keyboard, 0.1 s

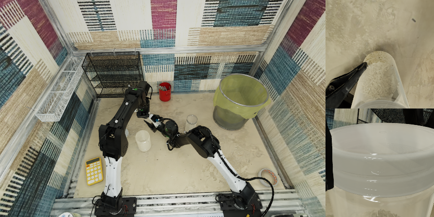R -113 832 582, -79 -7 61, 61 -24 76, 54. L -121 757 566, 7 96 25, 0 -25 97, 55. Camera 905, -2 78 62, 100 2 0

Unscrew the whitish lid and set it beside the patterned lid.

R> a1 x41 L> r3 s1 x41
